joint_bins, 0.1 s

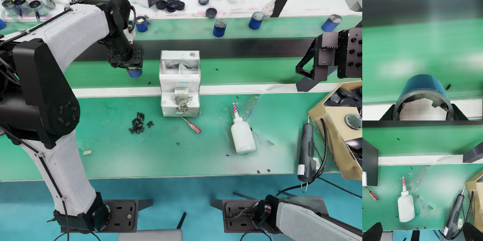R joints -14 77 99 -85 -7 -12, 273 -275 312, 47 1 -88, 0 -100 -1, 95. L joints -7 125 106 -55 -2 -4, 486 175 80, 27 1 -96, -5 -100 -2, 58. Camera 59 -4 558, 40 0 -92, 0 -100 0

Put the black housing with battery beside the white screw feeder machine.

128 128 128 128 128 128 255 127 133 128 132 128 127 127
